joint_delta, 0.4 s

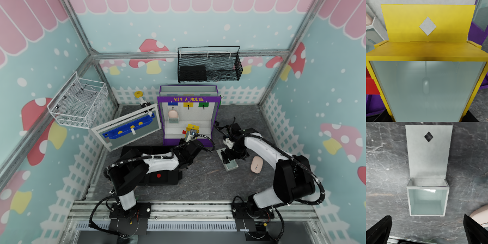R joints 16 87 59 -62 0 -2, 242 -235 78, -1 1 -100, 31 -95 -1, 91. L joints -56 102 57 5 -41 -19, 341 4 109, 86 -10 -50, -20 -97 -16, 66. Camera -126 37 881, 62 1 -78, 0 -100 -1

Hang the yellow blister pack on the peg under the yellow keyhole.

R500500500500500500501 L535603471972407640484
